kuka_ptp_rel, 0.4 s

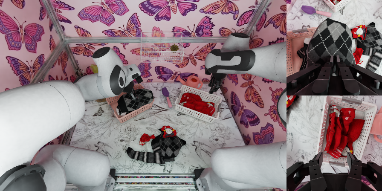R joints -4 -14 0 -141 0 128 -126, 449 -336 260, 1 1 -100, 97 -24 0, 50. L joints -10 -36 -14 -158 -32 134 19, 351 107 292, 14 -33 -94, -92 -40 0, 5. Camera -136 61 890, 64 1 -77, 1 -100 0

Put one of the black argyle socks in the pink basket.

R: PTP_REL {A1 0.01, A2 0.35, A3 0.32, A4 -0.06, A5 -0.23, A6 0.29, A7 0.48}
L: PTP_REL {A1 1.17, A2 -0.21, A3 -1.49, A4 -0.13, A5 -1.10, A6 -0.19, A7 0.65}
L: GRIP(0.0)
